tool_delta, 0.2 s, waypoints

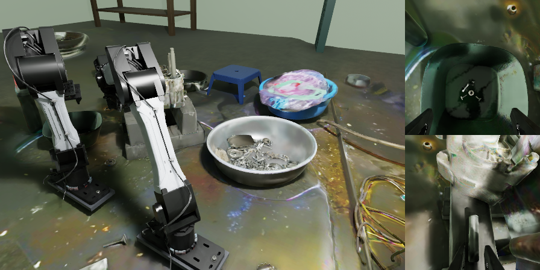R -286 404 897, 1 66 75, 94 -26 22, 23. L -512 390 873, -20 83 52, 93 -1 37, 87. Camera 565, 0 52 86, 100 0 0

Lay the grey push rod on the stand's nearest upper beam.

R514506477501500500499 L500500500500500500499
